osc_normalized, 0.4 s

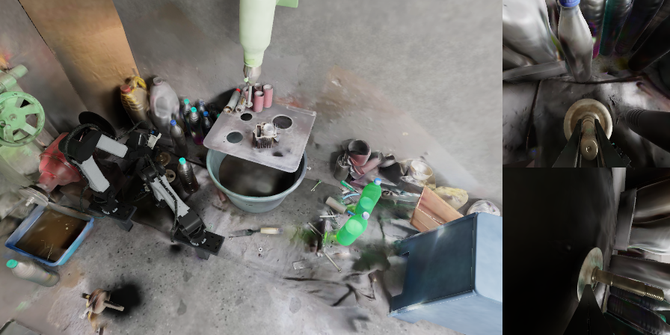R 297 170 30, 74 45 -49, 49 15 86, 0. L 364 186 217, 70 -8 -71, -14 -99 -3, 17. Camera -377 -610 1354, 56 21 -80, 34 -94 -1

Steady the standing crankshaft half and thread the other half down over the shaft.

[-0.008, -0.016, -0.025, -0.025, 0.015, 0.004, 1.00, 0.000, -0.002, -0.060, -0.003, -0.001, -0.010, 1.00]
